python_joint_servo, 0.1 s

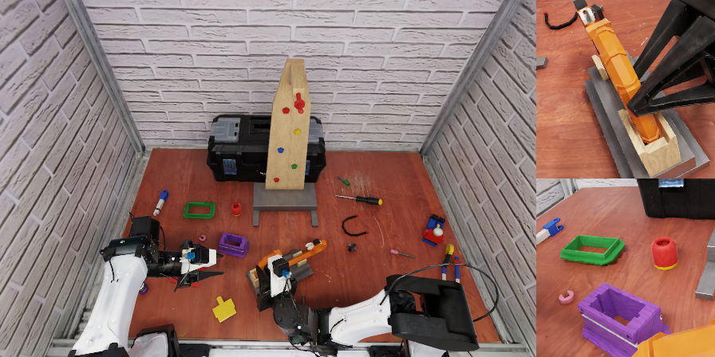R joints 82 102 36 50 51 24, 191 73 126, 86 48 -18, 44 -88 -19, 16. L joints 10 60 43 -67 64 101, 180 182 182, 19 -88 -44, -97 -8 -25, 36. Camera -116 65 887, 63 -1 -78, 1 -100 1
right.servo_j([1.432, 1.786, 0.630, 0.872, 0.897, 0.410])
right.gripper.move(0.016)
left.servo_j([0.177, 1.055, 0.746, -1.177, 1.117, 1.763])
left.gripper.move(0.036)

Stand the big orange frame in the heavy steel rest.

right.servo_j([1.432, 1.785, 0.632, 0.868, 0.900, 0.401])
right.gripper.move(0.000)
